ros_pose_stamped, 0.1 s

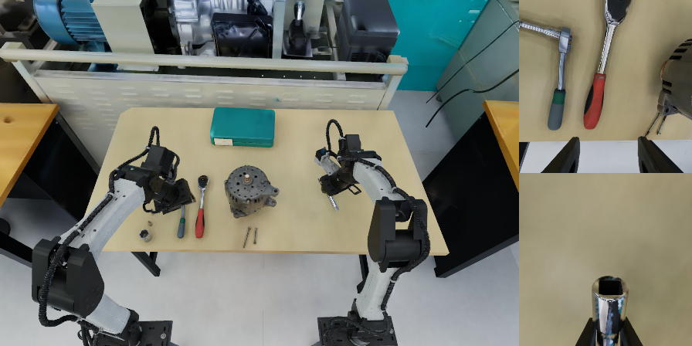R 420 -271 76, 24 21 -95, 48 -88 -8, 19. L 342 176 136, 24 -29 -92, 22 -91 35, 46. Camera -99 -23 948, 56 -2 -83, -2 -100 1
right_pose: {position: {x: 0.4196, y: -0.2705, z: 0.0764}, orientation: {x: -0.958, y: -0.237, z: -0.142, w: 0.077}}
right_gripper: {position: 0.0194}
left_pose: {position: {x: 0.3419, y: 0.1758, z: 0.1364}, orientation: {x: 0.972, y: 0.132, z: 0.102, w: 0.165}}
left_gripper: {position: 0.0459}

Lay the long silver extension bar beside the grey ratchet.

right_pose: {position: {x: 0.4455, y: -0.2263, z: 0.1300}, orientation: {x: -0.902, y: -0.316, z: -0.271, w: 0.113}}
right_gripper: {position: 0.0000}
left_pose: {position: {x: 0.3362, y: 0.1630, z: 0.1370}, orientation: {x: 0.957, y: 0.178, z: 0.018, w: 0.229}}
left_gripper: {position: 0.0461}
